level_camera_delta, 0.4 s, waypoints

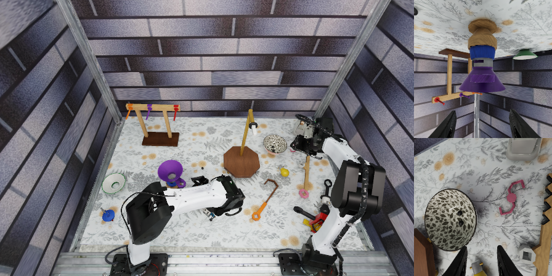R 414 787 584, -16 83 54, 93 31 -19, 36. L -76 733 358, -61 49 62, -71 0 -70, 60. Camera 893, 0 78 63, 100 0 0

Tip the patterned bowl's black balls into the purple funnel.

R492507508501498503499 L500500500500500500501
